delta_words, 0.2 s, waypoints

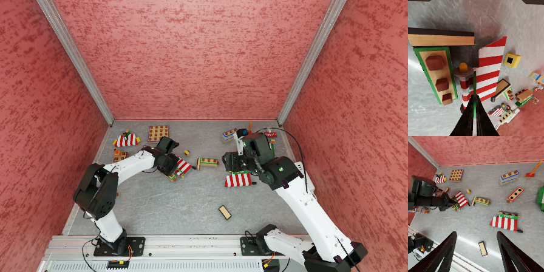R 116 600 381, -37 70 61, 93 25 28, 68. L -136 831 465, 28 92 28, 55 -39 73, 4. Camera 893, 1 77 63, 100 -1 0

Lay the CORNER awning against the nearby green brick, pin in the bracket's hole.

R right 0 tipaway 0 open 1 L left 11 down 14 away 14 tipaway 4 ccw 1 close 4
